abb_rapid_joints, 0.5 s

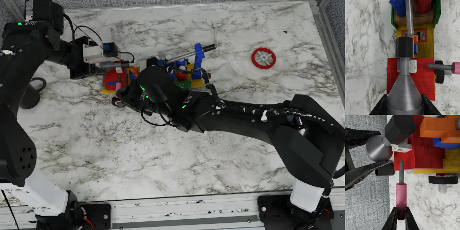R joints 55 111 73 10 -5 74, 310 159 145, 43 76 -48, -3 -52 -86, 12. L joints -1 103 87 -56 29 85, 398 213 155, 25 -49 -84, -97 -5 -26, 42. Camera -24 27 790, 38 -1 -93, -5 -100 -1
T_ROB_R: MoveAbsJ [54.7,110.9,72.5,10.4,-4.7,74.0], vmax, fine, tool0;
T_ROB_R: g_MoveTo 11.8;
T_ROB_L: MoveAbsJ [-1.3,103.3,86.7,-55.7,28.5,85.2], vmax, fine, tool0;
T_ROB_L: g_MoveTo 41.5;

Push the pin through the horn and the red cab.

T_ROB_R: MoveAbsJ [53.1,110.8,70.9,13.4,-9.5,72.0], vmax, fine, tool0;
T_ROB_R: g_MoveTo 0.0;
T_ROB_L: g_MoveTo 0.0;
